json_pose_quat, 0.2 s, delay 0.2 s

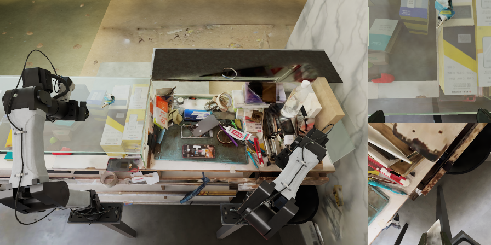R 149 -448 151, 18 -11 -98, -76 -65 -6, 14. L 281 354 322, 47 -1 -88, -1 -100 1, 92. Camera -173 -45 938, 56 0 -83, 1 -100 1
{"right": {"position": [0.149, -0.448, 0.151], "rotation": [0.014, 0.901, -0.420, 0.105], "gripper": 0.014}, "left": {"position": [0.281, 0.354, 0.322], "rotation": [0.005, 0.970, -0.003, 0.244], "gripper": 0.092}}

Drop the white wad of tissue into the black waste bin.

{"right": {"position": [0.123, -0.494, 0.126], "rotation": [-0.016, 0.844, -0.524, 0.111], "gripper": 0.009}}
